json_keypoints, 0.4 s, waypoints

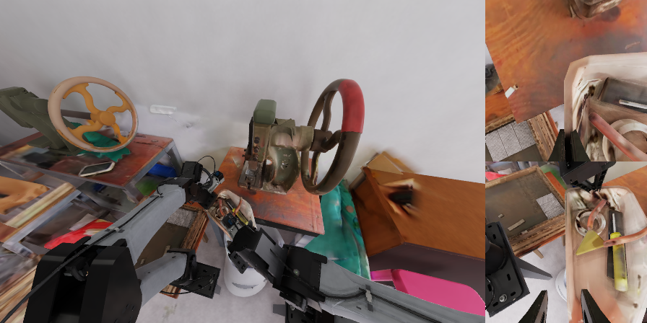R 110 80 151, 36 63 -68, 87 -50 0, 34. L 261 221 103, 44 -19 -88, -42 -91 -1, 7. Camera -26 18 644, 70 17 -69, 23 -97 0
{"right": {"points": [66.6, 3.9, 232.7, 86.6, 93.5, 150.8, 133.6, 66.4, 150.6]}, "left": {"points": [208.4, 243.6, 208.8, 255.2, 208.6, 103.2, 266.4, 232.8, 103.5]}}

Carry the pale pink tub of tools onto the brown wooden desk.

{"right": {"points": [82.8, 27.1, 175.8, 101.5, 116.1, 93.1, 148.2, 89.8, 92.7]}, "left": {"points": [207.9, 243.1, 207.9, 255.8, 210.0, 102.5, 264.2, 228.2, 102.5]}}
